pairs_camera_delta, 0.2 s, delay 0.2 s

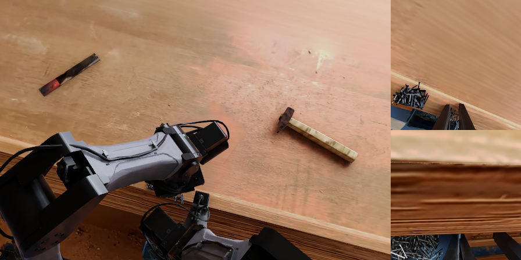R -6 253 900, 6 13 99, 97 22 -9, 3. L -42 123 880, -5 36 93, 96 -25 15, 12. Camera 872, 8 -41 -91

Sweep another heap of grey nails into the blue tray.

R: position x=+0 y=+0 z=+0 rotation rx=+0.0 ry=-0.1 rz=+0.1 grip=-2 | L: position x=+0 y=+27 z=-15 rotation rx=-5.4 ry=+0.1 rz=-1.8 grip=-1
